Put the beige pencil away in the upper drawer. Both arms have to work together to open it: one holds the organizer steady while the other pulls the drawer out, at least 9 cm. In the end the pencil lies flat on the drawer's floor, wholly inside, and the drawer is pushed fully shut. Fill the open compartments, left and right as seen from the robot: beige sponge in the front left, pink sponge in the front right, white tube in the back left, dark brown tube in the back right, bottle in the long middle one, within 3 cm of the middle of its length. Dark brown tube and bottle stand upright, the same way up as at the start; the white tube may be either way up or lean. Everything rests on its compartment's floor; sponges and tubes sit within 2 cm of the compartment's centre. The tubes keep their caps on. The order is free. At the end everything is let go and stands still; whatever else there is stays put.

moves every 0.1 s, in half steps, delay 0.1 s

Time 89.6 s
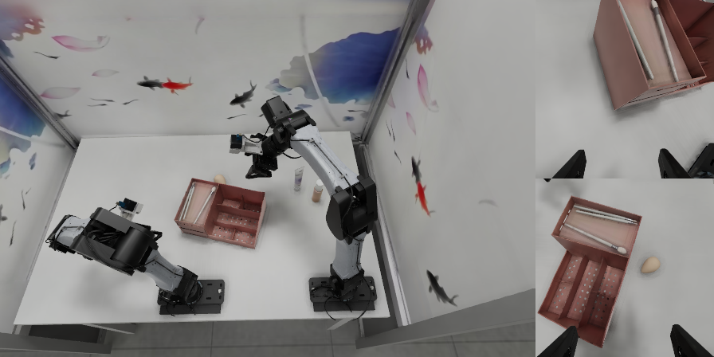C559 R478691380436577499493495600077 L408720339560564547579461452060

R451532535500484504500
R450536533500484506500
R440540541500482506500
R451536529500484504500
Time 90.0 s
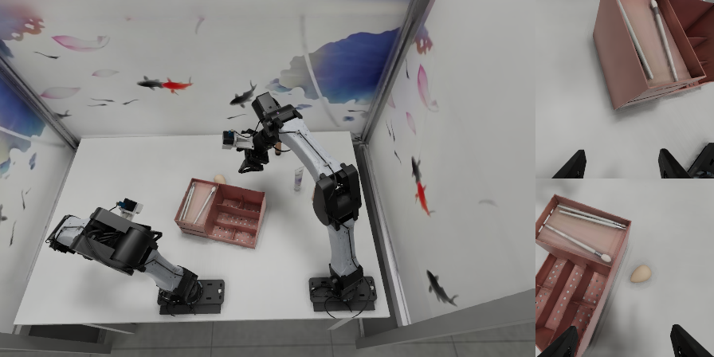C559 R471696388435576496487494599077 L408720338561564547579461452060

R451544524500486504500
R453550522500484504500
R445558531500484504500
R454550525500486504500
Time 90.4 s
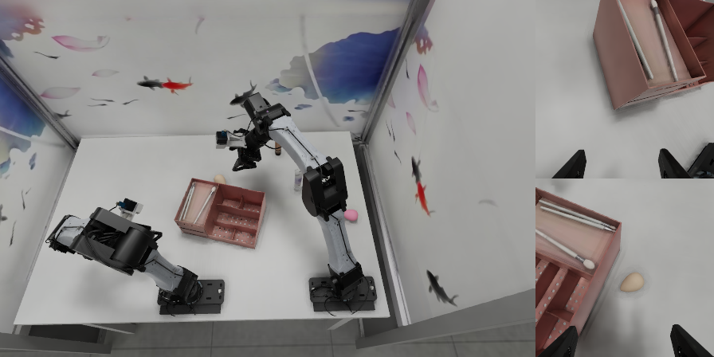C559 R465703394435576493482493598077 L408720338561564547579461452060

R459560517497486503500
R462564512497486503500
R459568515497486503500
R465562509494488502500
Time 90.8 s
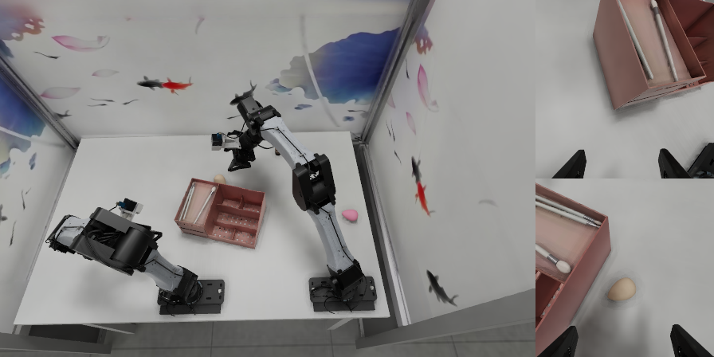C559 R459712399436576490477493597077 L408720338561564547579461452060

R475560501494490500500
R483550494491492499500
R486546490491494499500
R486544490491494499500
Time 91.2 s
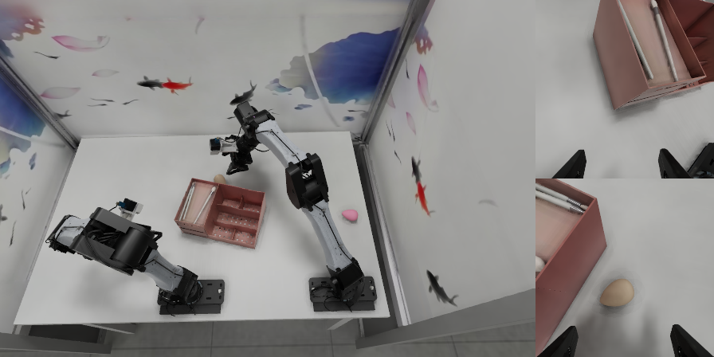C559 R457721401437577487475495597077 L408720338561564547579461452060

R489542487491494499500
R489538487493496498500
R488534490494496500500
R490536489493496498500
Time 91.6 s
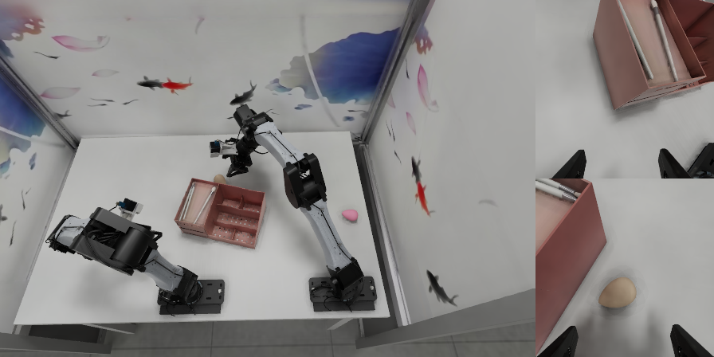C559 R457725401438577486474497597077 L408720338561564547579461452060

R491542486490496497500
R493546486490496497500
R493538486490496497500
R491528488493496498500
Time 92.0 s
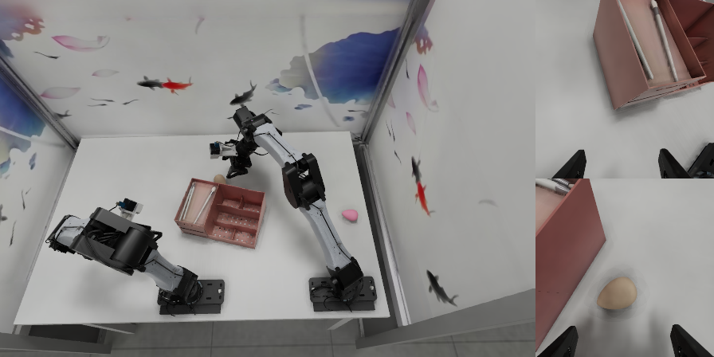C559 R456727401439577485474498597077 L408720338561564547579461452060

R493524486493496498500
R493522486494496500500
R491518488496496500500
R493518488496496500500
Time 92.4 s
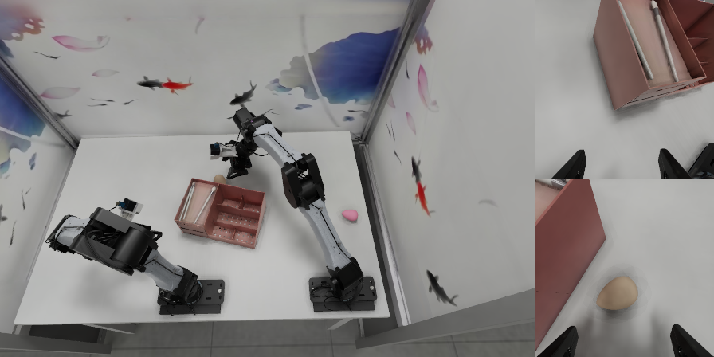C559 R456728401439578484474499597077 L408720339560564547579461452060

R493518488496496500500
R497514491
R498508494
R501502497
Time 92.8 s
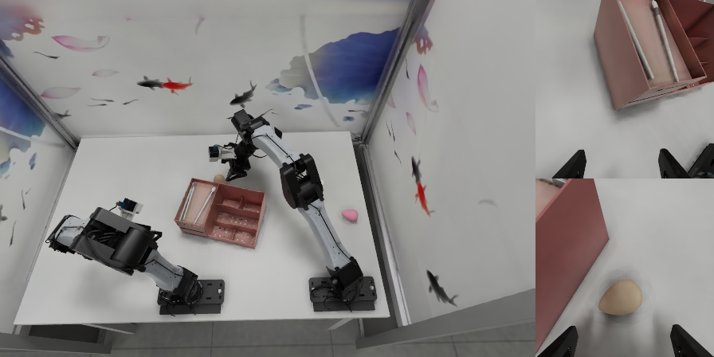C559 R455730400439578482472500596077 L407720339560564547579461452060

hold
hold
hold
R491518493497498499500
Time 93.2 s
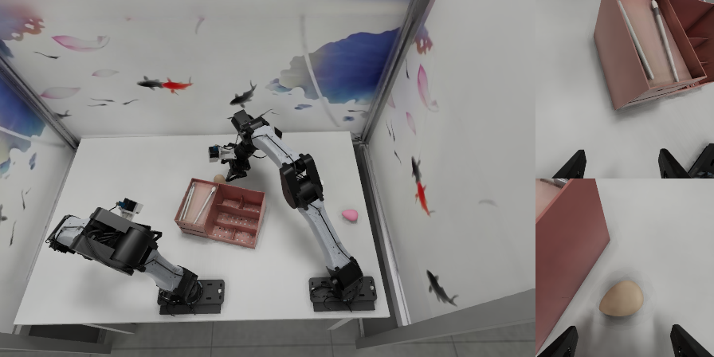C559 R455731399439577482472500596077 L407720339560564547579461452060

R479536489497494499500
R469550486497494499500
R465550487500492500500
R470528494505494502500
R477516502506498504500
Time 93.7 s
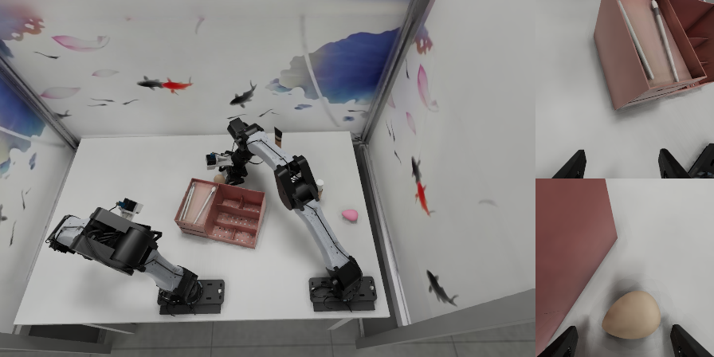C559 R452739396442578477468505595077 L407720339560564547579461452060

R483512506506500504500
R487518505
R488516502
R489518500
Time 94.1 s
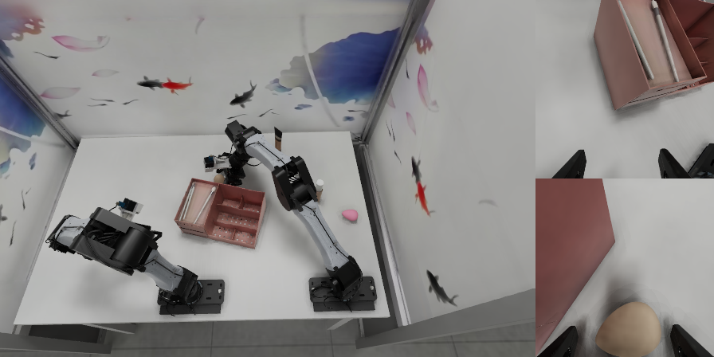C559 R450741396441577478467502594077 L407720339560564547579461452060

R489520500
R491522499
R491522499
R491520499
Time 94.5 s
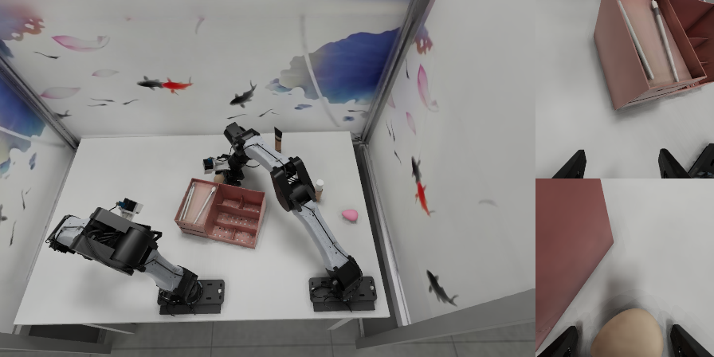C559 R448743396440577478467501594077 L407720339560564547579461452060

R494514500
R494510502
R496506501
R496506501
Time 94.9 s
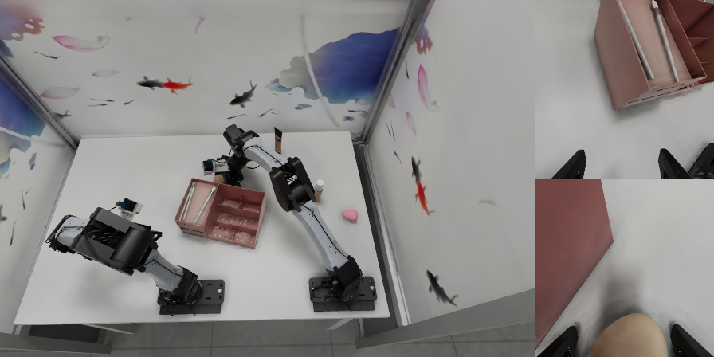C559 R448745396440577478466501594077 L407720339560564547579461452060

R498506501499502498495
R498506501499502498495
R498504501500502500492
R498502501500502500492
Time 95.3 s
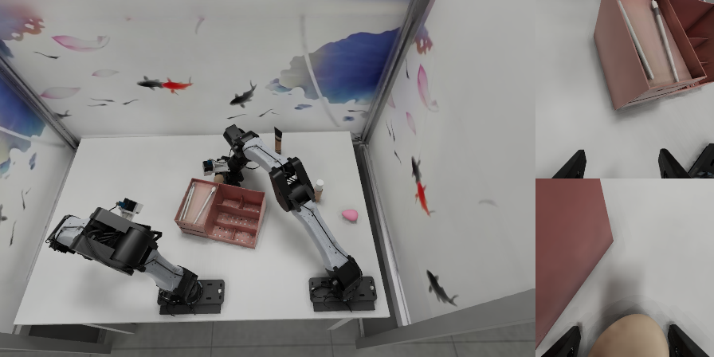C559 R448745396440577478467502594072 L407720339560564547579461452060

R498502501500502500492
R500502500502500499492
R503502501501500497492
R503502501501500497492
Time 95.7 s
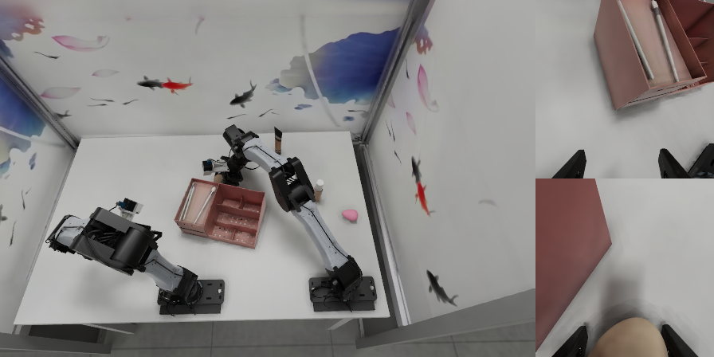C559 R447745396439576477467502594060 L407720339560564547579461452060

R503502503503500497492
R503502503503500497492
R503502503503500497492
R503502503503500497492
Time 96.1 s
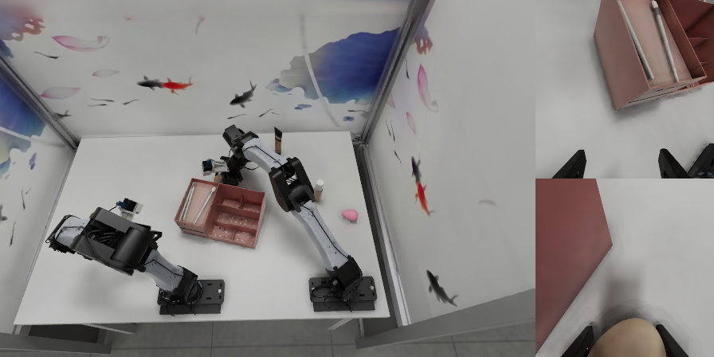C559 R447745395439576477467502594051 L407720339560564547579461452060

R503502503503500497492
R503502503503500497495
R503500503501500497495
R503500503502500499506
